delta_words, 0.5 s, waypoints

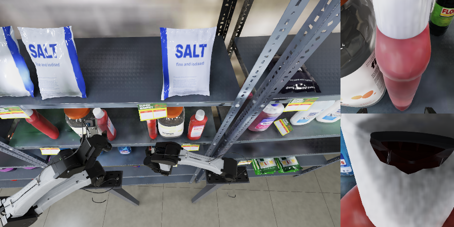R -90 1140 442, -19 30 93, 98 -1 21, 75. L -308 749 346, -8 52 85, 100 2 8, 52. Camera 1302, 1 86 52, 100 -2 0

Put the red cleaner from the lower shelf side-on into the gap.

R right 10 up 45 near 49 tipaway 4 cw 2 tipleft 2 close 40 L right 0 tipaway 0 close 1
